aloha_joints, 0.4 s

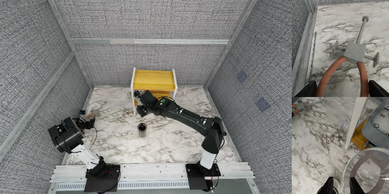R joints 53 105 99 -42 8 9, 316 82 236, 50 43 -75, 66 -75 1, 25. L joints 43 104 34 32 42 29, 352 480 50, 88 -9 -46, -11 -99 -1, 76. Camera -135 58 882, 65 -2 -76, -1 -100 1
[0.755, 1.822, 0.586, 0.556, 0.732, 0.509, 0.82, 0.926, 1.836, 1.724, -0.742, 0.138, 0.158, 0.27]

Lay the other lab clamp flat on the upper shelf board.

[0.649, 1.527, 0.571, 0.354, 0.637, 0.379, 0.38, 0.946, 1.715, 1.681, -0.809, 0.223, 0.256, 0.28]
